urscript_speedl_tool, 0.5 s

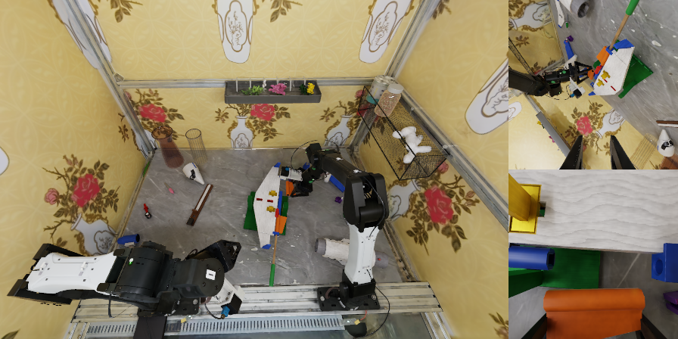R 171 764 527, -49 87 3, 10 2 99, 70. L -56 539 184, 54 62 57, -71 70 -9, 24. Camera 849, 0 77 64, 100 0 0

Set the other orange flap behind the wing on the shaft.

speedl(in_tool([0.000, 0.000, -0.001, 0.00, 0.00, 0.01]), a=5) # right
rq_move(74) # right
speedl(in_tool([0.000, 0.000, 0.000, 0.00, 0.00, 0.00]), a=5) # left
rq_move(189) # left
